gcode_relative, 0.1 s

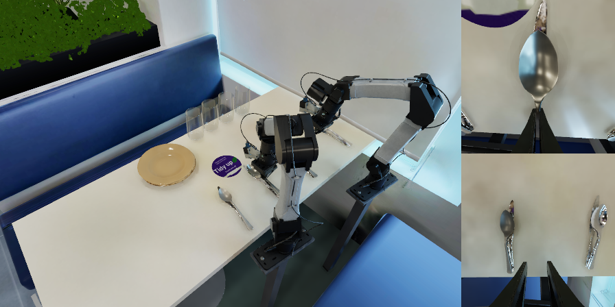R 275 -162 125, 25 3 -97, 12 -99 0, 31. L 253 107 39, -3 3 -100, 13 -99 -4, 6. Camera -283 630 901, 59 -40 -71, -56 -83 0

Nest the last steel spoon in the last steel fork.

T1 G91 G1 X0.0 Y0.0 Z0.0 A0.0 B0.0 C0.0 S29.8
T2 G91 G1 X0.0 Y0.0 Z0.0 A0.2 B0.2 C0.0 S0.0
